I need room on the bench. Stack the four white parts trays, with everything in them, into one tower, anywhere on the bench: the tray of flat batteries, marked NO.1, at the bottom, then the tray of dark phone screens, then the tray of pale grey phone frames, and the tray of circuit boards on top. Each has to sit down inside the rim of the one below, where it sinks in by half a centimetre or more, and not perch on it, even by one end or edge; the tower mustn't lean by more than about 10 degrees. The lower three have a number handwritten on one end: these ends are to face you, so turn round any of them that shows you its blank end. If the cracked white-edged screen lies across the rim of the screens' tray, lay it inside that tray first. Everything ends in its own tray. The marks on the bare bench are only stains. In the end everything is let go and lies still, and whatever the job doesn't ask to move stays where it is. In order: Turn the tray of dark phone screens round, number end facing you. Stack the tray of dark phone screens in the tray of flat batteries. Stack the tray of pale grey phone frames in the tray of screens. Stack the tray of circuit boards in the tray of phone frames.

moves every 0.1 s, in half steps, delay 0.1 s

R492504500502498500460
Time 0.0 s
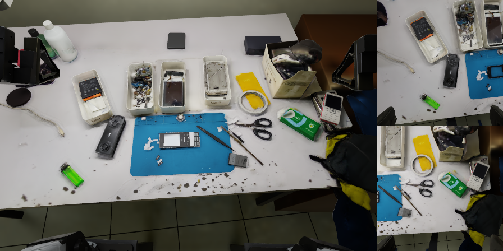C561 R565557305500588547600500499093 L430559311501588547600502495093

R485508501504496501460
R462520503511488505460
R445520505519482507467
R428522509527478509477
R418518517534476512492
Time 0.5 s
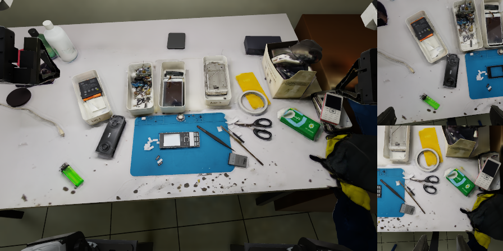C561 R560563304496588546600501506026 L430559311501588547600502495093

R429512522532480512500
R430510526534480514500
R425510529534480514500
R426510525532480514500
R422510526534478514500
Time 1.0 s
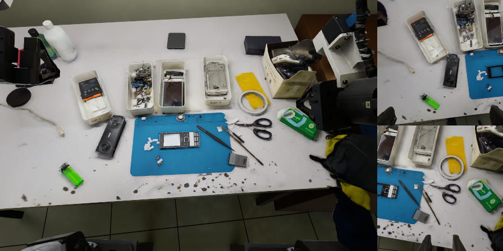C561 R544573303483581556597505523022 L430559311501588547600502495093

R421508528535478517500
R426506525533480516500
R424504525535478517500
R420502526537478517500
R428498524533480516500
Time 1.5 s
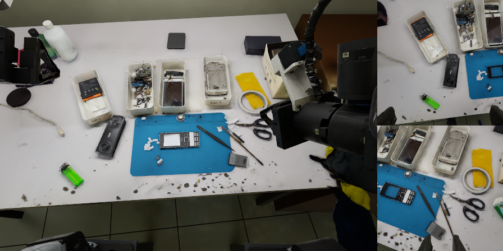C561 R532580304471574561593506536022 L430559311501588547600502495093

R424498525533480518500
R422496526535480519500
R435492521531482518500
R433490521533482518500
R428488524535482519500
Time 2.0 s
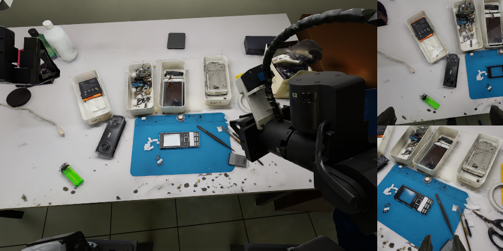C561 R520588304459565564587506550022 L430559311501588547600502495093

R415498518535476519500
R419500519535478519500
R443484521529486517500
R447476522531488518500
R448470520529488517500
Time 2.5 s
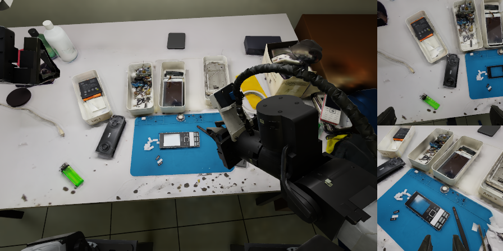C561 R508595305447556564579505561022 L430559311501588547600502495093

R447482514527486517500
R462482511521490513500
R466476512519492513500
R467472510519492513500
R467478508518490511500
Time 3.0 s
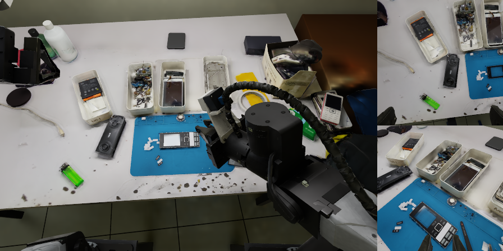C561 R501596307441547565575503566022 L430559311501588547600502495093

R472484505516490510500
R472484504514492510500
R471484501516490510500
R469484501516490510500
R477482503515492508500
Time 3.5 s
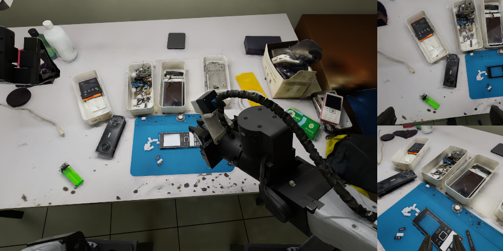C561 R498598307438544565573503568022 L430559311501588547600502495093

R481478504513492507500
R485474503511494507500
R487476501511494507500
R487478501509494506500
R487478501509494506500
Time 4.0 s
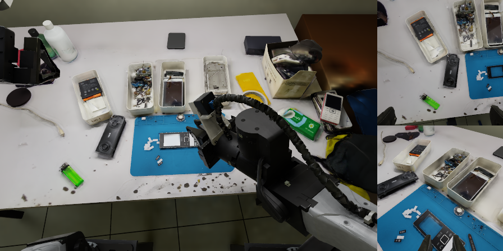C561 R497598307436542565572502569022 L430559311501588547600502495093

R490484500507496504500
R494488501505498503500
R496494499
hold
hold
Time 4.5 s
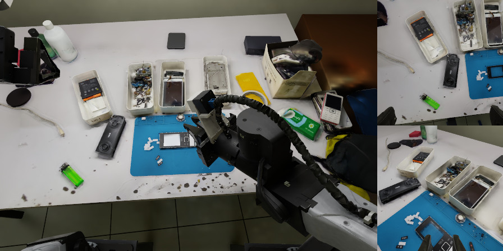C561 R496595307434538565571501571022 L430559311501588547600502495093

R500504498
R502504499
R502504499
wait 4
R500502502496504501500
R499502504494506501500
R498506510487514503500
R498508516482522506500
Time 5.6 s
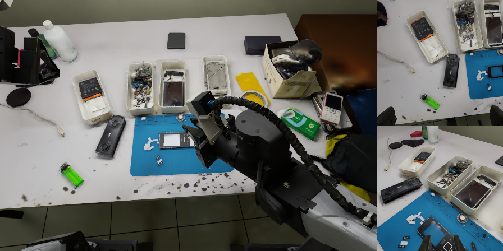C561 R495596307434538565571502570022 L430559311501588547600502495093

R498510524475532510500
R499506531470538511500
R500502535468542513500
R502504535468544515500
R502508533466546514500
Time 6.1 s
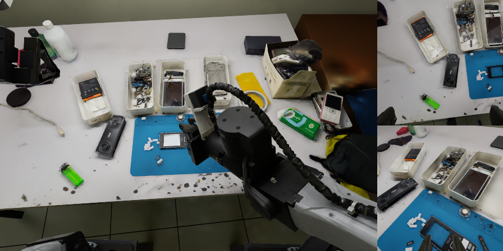C561 R493598309442545568580515558022 L430559311501588547600502495093

R505514532466548512500
R505514530466548512500
R505512530466548512500
R507514529464548512500
R505514528464546512500
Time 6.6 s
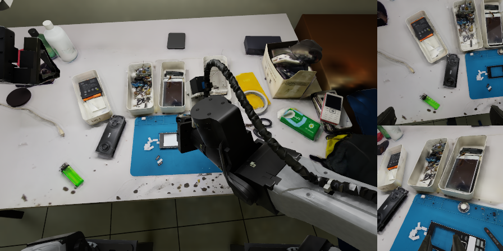C561 R491601314455555570589531533022 L430559311501588547600502495093

R506516524464546512500
R507520522465546510500
R505520520465546510500
R507520520465546510500
R507520520465546510500
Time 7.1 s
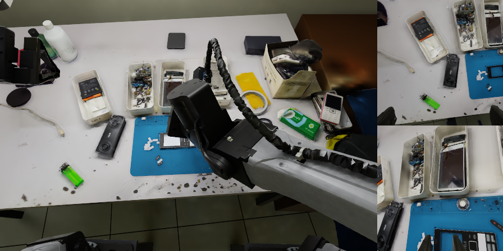C561 R490603319467566567591542503022 L430559311501588547600502495093

R508520518465546508500
R510522517463546507500
R512522517463546507500
R515524516464546506500
R515524514464546506500
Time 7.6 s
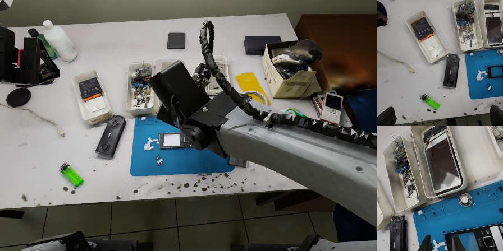C561 R487605323477577559583547471022 L430559311501588547600502495093

R515526514461546507500
R517526514461546507500
R516526512459546507500
R514526510459544507500
R515526506459544507500
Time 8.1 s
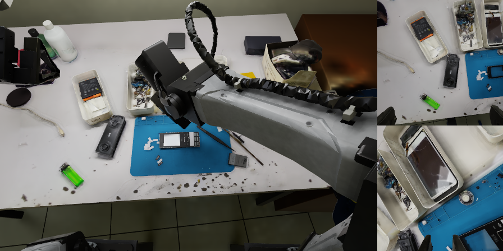C561 R485607327483585549571545445022 L430559311501588547600502495093

R516528504457544506500
R516528504457544506500
R516528504457542506500
R516528500457542506500
R517528498455542506500
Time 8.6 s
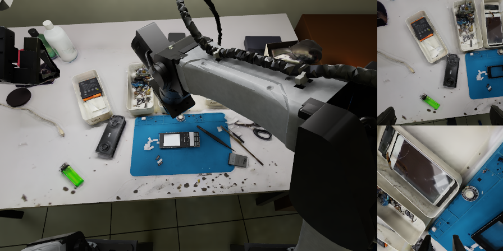C561 R483610332486593535551537423022 L430559311501588547600502495093

R515528497455542506500
R515528497455542506500
R519526488463532501500
R520524486465530502500
R520522486465528500500
